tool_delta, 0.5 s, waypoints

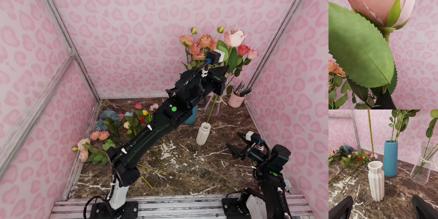R 333 672 357, -64 10 77, 77 0 64, 89. L 212 323 448, 75 -23 62, 63 -3 -78, 0. Camera 876, -1 77 63, 100 1 0

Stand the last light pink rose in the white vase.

R500500500500500500501 L379494487500495499499
